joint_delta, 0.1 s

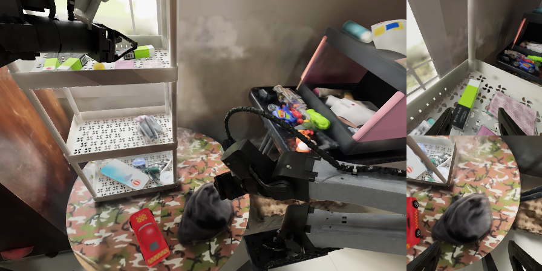R joints 47 51 23 -35 19 29, 182 -195 243, 54 10 -83, 22 -98 2, 80. L joints -23 89 87 -17 28 7, 405 54 546, 59 -75 -29, -78 -62 3, 54. Camera -89 -7 745, 66 -22 -72, -21 -97 10

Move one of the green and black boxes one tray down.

R501502516503483488501 L492555589439478524501
